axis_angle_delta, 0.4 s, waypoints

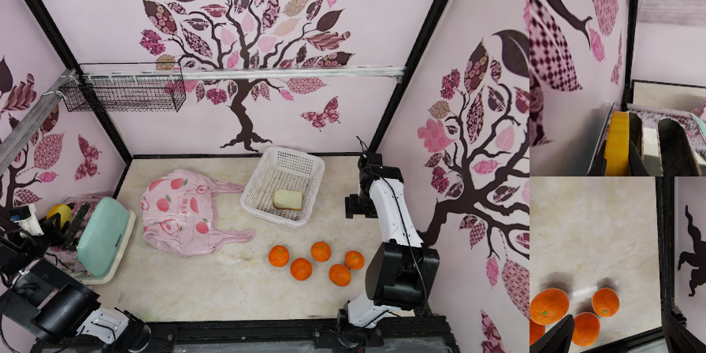R 303 -391 186, 11 -21 -97, -16 -97 19, 82. L 300 582 220, 97 15 -20, 15 -99 -1, 16. Camera -120 -63 913, 63 -1 -77, -2 -100 -1

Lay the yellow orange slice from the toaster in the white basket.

right position: 0.0 0.0 0.0; gripper: 8.3
left position: -1.1 -1.3 7.9; rotation: 0.46 -0.86 0.20 13.7; gripper: 0.0
